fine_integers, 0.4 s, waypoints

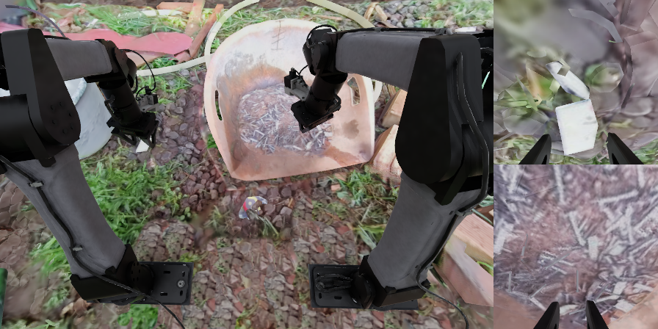R 381 -148 50, -1 3 -100, 52 -85 -3, 25. L 349 306 13, -26 3 -97, -19 -98 2, 52. Camera 53 0 590, 37 2 -93, 2 -100 -2
38083,-14796,5048,-29895,-8415,14,2520,34883,30591,1338,-30951,2961,4086,5235

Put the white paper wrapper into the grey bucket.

37893,-14860,4863,-29919,-8368,74,2477,35630,30572,161,-31058,2832,3594,4823
